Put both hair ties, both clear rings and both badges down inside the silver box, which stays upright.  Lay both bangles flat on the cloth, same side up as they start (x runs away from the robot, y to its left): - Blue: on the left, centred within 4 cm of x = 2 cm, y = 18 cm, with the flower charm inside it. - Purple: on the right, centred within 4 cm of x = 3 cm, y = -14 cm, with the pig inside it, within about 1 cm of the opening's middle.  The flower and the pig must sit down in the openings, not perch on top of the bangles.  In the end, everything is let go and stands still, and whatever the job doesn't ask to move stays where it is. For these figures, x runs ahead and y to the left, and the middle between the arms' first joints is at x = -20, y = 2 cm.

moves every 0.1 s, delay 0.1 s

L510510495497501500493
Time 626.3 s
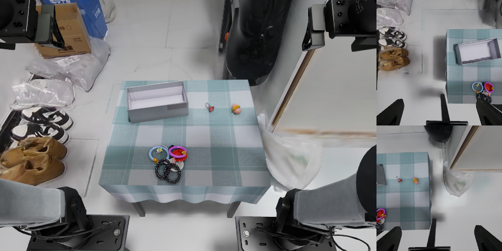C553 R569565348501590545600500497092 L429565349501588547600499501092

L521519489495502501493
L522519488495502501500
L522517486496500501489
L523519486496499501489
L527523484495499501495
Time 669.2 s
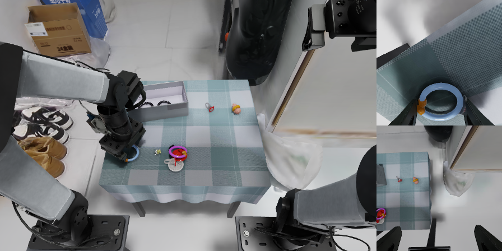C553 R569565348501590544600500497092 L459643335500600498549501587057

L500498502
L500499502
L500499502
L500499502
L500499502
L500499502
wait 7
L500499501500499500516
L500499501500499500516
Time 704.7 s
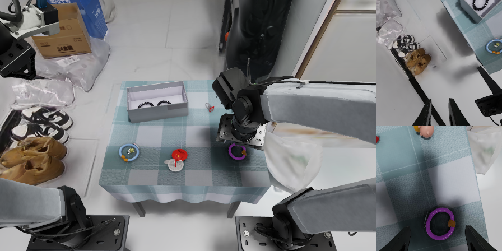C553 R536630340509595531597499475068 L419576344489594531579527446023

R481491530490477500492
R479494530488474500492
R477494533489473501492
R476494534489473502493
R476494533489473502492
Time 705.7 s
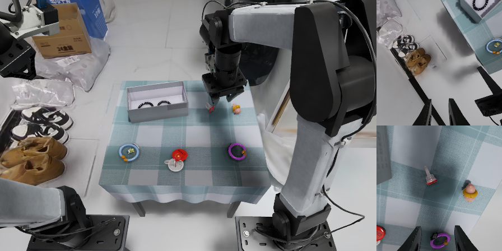C553 R525622367503600506595495532041 L419576344489594531579527446023

R483503520493481503500
R486511513496487504500
R489515508497492504500
R490517506497495503500
R490517508498497503500
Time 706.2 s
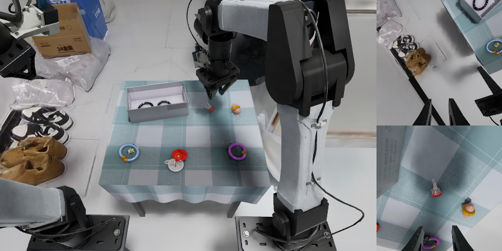C553 R522623373504600499586498550036 L419576344489594531579527446023

R490514509499498504500
R490512508499498504500
R491512508499499504500
R491512508499499504500
R491512508499499503500
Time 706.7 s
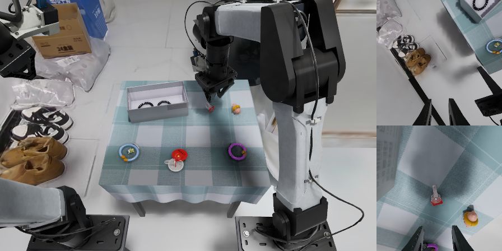C553 R522628374504600498585498552036 L419576344489594531579527446023

R491509506499499503500
R491507506499499504500
R491505505500499504500
R491505505500500504500
R491505504499500503500
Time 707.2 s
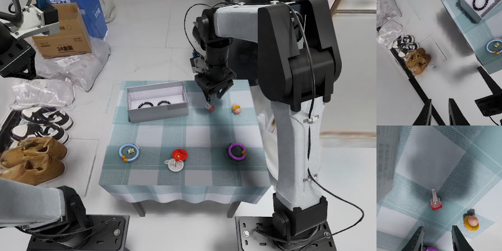C553 R521629375504600497585498553036 L419576344489594531579527446023

R492505503499500503500
R492505504499500503500
R492505503499500503500
R492505503499500503500
R492505503499500503500
R492505503499500503500
R492505503499500503500
R493505502499500503500
R494503502
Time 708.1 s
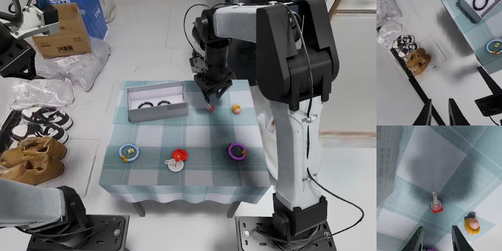C553 R521630376503600497585499553036 L419576344489594531579527446023

R496501501
R497500502
R497500501
R497500501
R498500501
R498500501
R498500501
R497500501
R498500501
R498500501
R498500501
R498508502
R498515502
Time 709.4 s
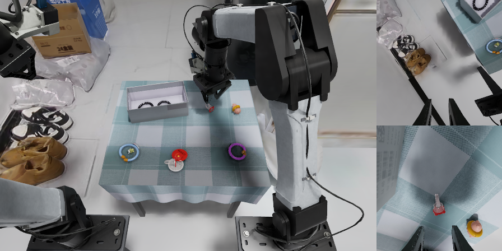C553 R520630376501600497585501553036 L419576344489594531579527446023

R499520499
R501521494497500499500
R503521490496500499500
R503520489496500499500
R503518489496500499500
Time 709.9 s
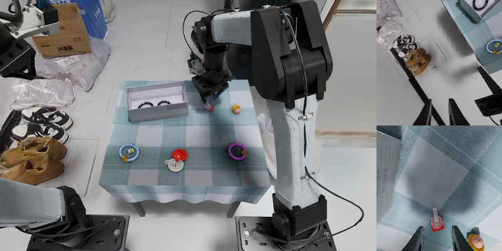C553 R519635379500600500585500553036 L419576344489594531579527446023

R503518490496500499500
R503518490496500498500
R503517490496500498500
R503514489496500498500
R503511489496500499500
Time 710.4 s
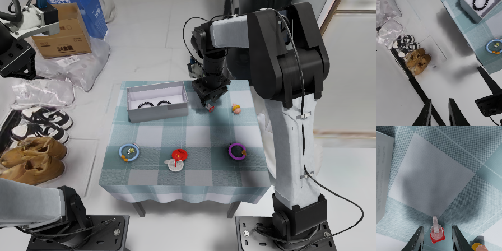C553 R519638379499600500585500553036 L419576344489594531579527446023

R503509490496500499500
R503509490496500499500
R503509490497500499500
R503508490497500499500
R503508490496500498500
R503507490496500498500
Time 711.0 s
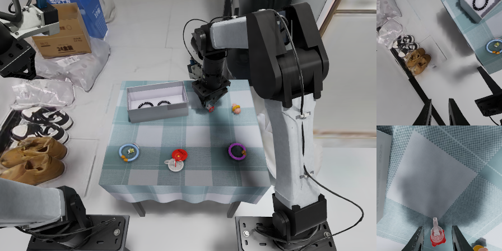C553 R519639379499600500585501553036 L419576344489594531579527446023

R503507491497500499500
R503506491497500499500
R503506491497500499500
R503506491497500499500
R503506491497500499500
R503506491497500499500
R503506491497500499500
R503505492497500499500
R502503495
R501501497
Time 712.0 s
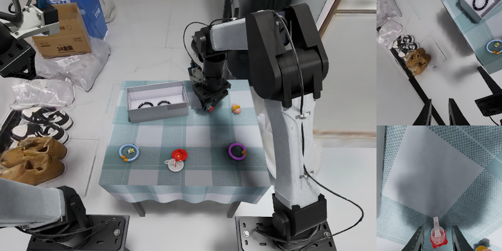C553 R519641377500600498585501553036 L419576344489594531579527446023

R501501497
R501501497
R501501497
R501501497
R501501497
R500501498
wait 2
R500501499500500500495
R500501499500500500495
R500501499500500500492
R500499499500500500492
R500499500500500500492
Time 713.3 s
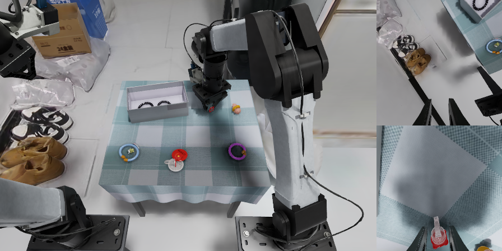C553 R519641377500600497585501553027 L419576344489594531579527446023

R500499500500500500492
R500499500500500500492
R500499501500500500492
R499499501501500500492
R499499501501500500495
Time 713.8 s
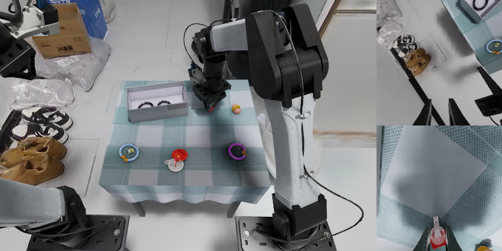C553 R519641377500600497585501553019 L419576344489594531579527446023

R500499500500500500506
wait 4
R498487505503500501500
R496474510505500502500
R496454510505500502500
R494435514507500502500
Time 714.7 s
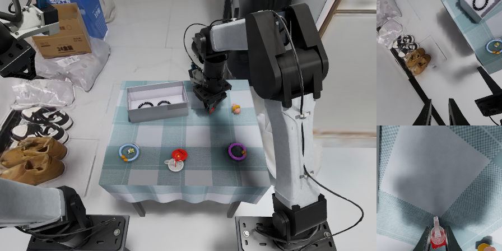C553 R520640375501600494585502553019 L419576344489594531579527446023

R480431516508505503500
R468434516509509503500
R458452512508515502500
R450471507506518502500
R455489503502518501500
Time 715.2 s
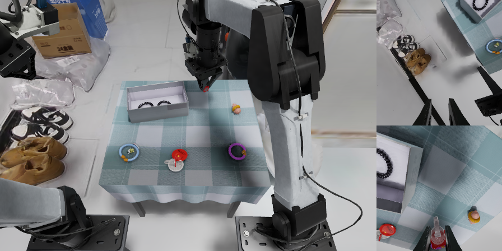C553 R512619378500600498589501546019 L419576344489594531579527446023

R458498502500521500500
R457499504500524500500
R463497505502520500500
R472511506503514501500
R481523507503509501500
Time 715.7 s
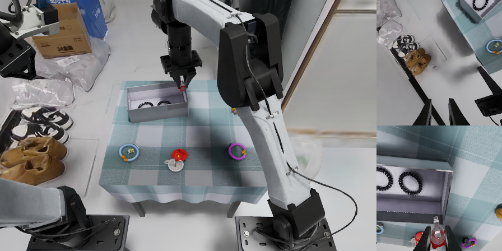C553 R496619378501600495596500527019 L419576344489594531579527446023

R485530508502506501500
R490527501500503499500
R492526500
R492522501
R493521502
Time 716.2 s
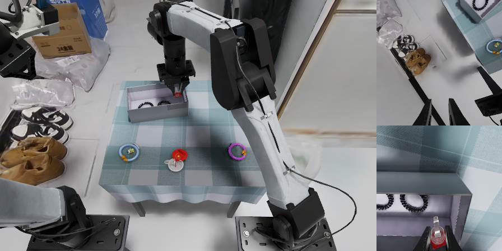C553 R493628380499600497598501521019 L419576344489594531579527446023

R494520500
R495517499
R494514500
R494513500
R494513500
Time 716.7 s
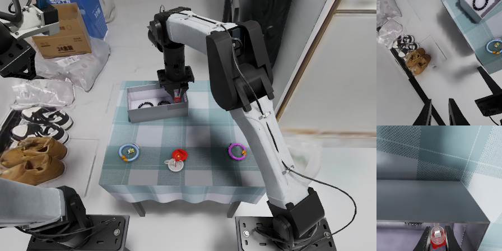C553 R492634381499600497598501521019 L419576344489594531579527446023

R494513500
R494513500
R495510499
R495507499
R495504499
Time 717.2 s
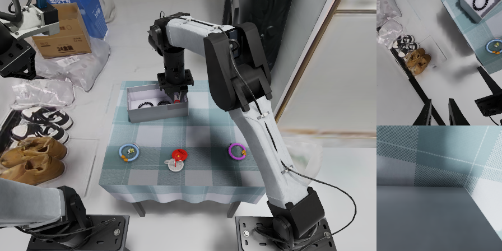C553 R492638381500600497598501521019 L419576344489594531579527446023

R494503499
R494503500
R495503500
R494503500
R495503500
R494503500
R495503500
R494503500
R494503500
R494503500
R495503500
R495502500
R495502500
R496502500
R496502500
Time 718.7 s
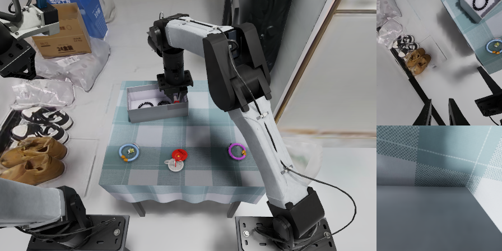C553 R492638381500600496598501521019 L419576344489594531579527446023

R496502500
R497502500
R497502500
R497502500
R497502500
R497502500
R498502500
R499502500500500499516
R501502501500500499516
R501500501500500499509
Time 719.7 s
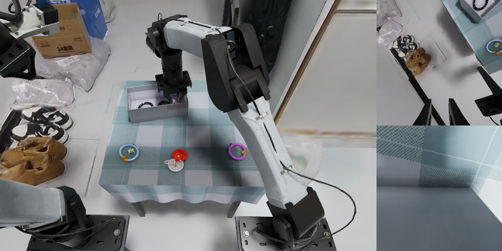C553 R490639381499600497598501521030 L419576344489594531579527446023

R501499502
R501498502
R501498502
R501497502
R501497502
R501497502
R501497502
R501497502
R500497503
R500497503
R500497503
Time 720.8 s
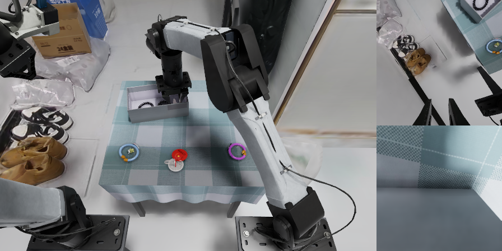C553 R490639381500600496598501521034 L419576344489594531579527446023

R500497503
R500497503
R500497503
R500497502
R500497502
R500497502
R500497502
R500497502
R500497502
R500497502
R500497502
R500497502
R500497502
R500497502
R500497502
R500498502
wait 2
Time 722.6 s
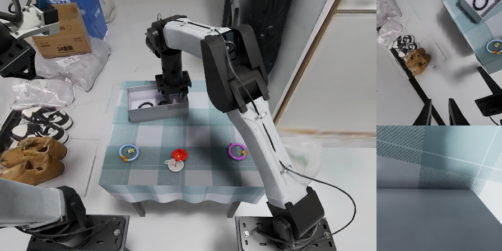C553 R490639381500600497598501521034 L419576344489594531579527446023

R497487504502500501500
R494475508504500503500
R495458508506500504500
R497447505506500504500
R515446500505499504500
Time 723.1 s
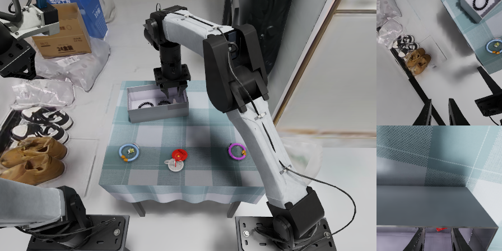C553 R490632382499600498598501521034 L419576344489594531579527446023

R530447499506497504500
R542460493504495503508
R550474493502495501508
R548486493501495501500
R546493491500494500500
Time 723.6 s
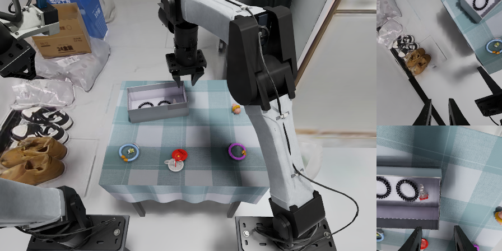C553 R502619380498600501597502523041 L419576344489594531579527446023

R545492490500493500500
R545489491501493501500
R545488491501493501508
R545489490501493501508
R544490490501493501500
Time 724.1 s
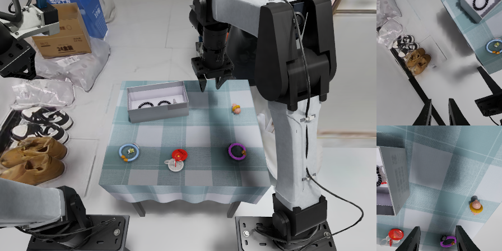C553 R520619376500600497596501527047 L419576344489594531579527446023

R544494490501492501505
R543497491502492501505
R540500491501492501500
R528498492501493500500
R516504495502495501500
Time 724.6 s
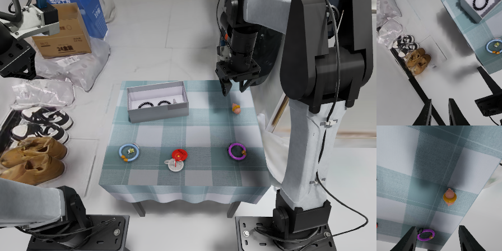C553 R536621373500600494595502532053 L419576344489594531579527446023

R508508498503496501500
R507511497502497501500
R507510497
R507509496
R507508496
